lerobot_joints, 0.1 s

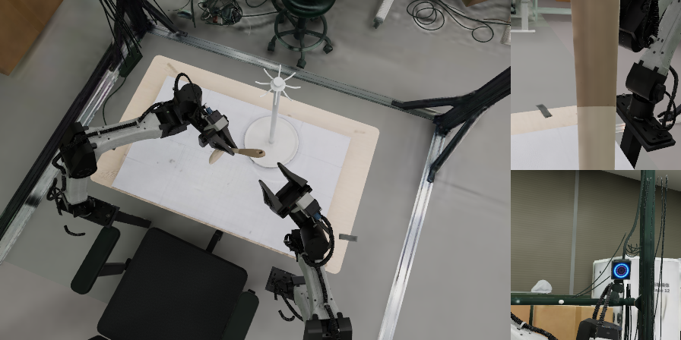R joints 24 65 29 78 -33 25, 240 -196 407, 35 75 56, 90 -44 2, 57. L joints -40 122 99 13 73 4, 307 -62 276, -39 -92 -5, -91 39 12, 13. Camera 60 -213 1093, 25 8 -96, 35 -94 1
{"right_j1.pos": 23.7, "right_j2.pos": 65.0, "right_j3.pos": 29.0, "right_j4.pos": 78.3, "right_j5.pos": -33.0, "right_j6.pos": 24.7, "right_grip.pos": 60, "left_j1.pos": -39.6, "left_j2.pos": 122.5, "left_j3.pos": 99.1, "left_j4.pos": 12.6, "left_j5.pos": 73.4, "left_j6.pos": 3.6, "left_grip.pos": 14}

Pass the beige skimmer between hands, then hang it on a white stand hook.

{"right_j1.pos": 23.7, "right_j2.pos": 65.0, "right_j3.pos": 29.0, "right_j4.pos": 78.3, "right_j5.pos": -33.0, "right_j6.pos": 24.7, "right_grip.pos": 60, "left_j1.pos": -43.1, "left_j2.pos": 133.3, "left_j3.pos": 110.8, "left_j4.pos": 53.2, "left_j5.pos": 73.8, "left_j6.pos": -32.5, "left_grip.pos": 0}
